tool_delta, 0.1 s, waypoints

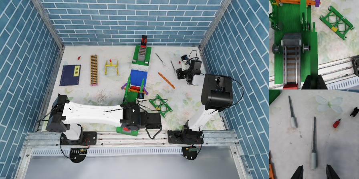R 335 820 620, -15 64 75, 98 -1 20, 36. L 42 702 246, 16 87 47, 98 -8 -19, 11. Camera 890, 2 87 49, 100 -2 0

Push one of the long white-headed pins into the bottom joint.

R491499506499499503499 L500485505506504501489
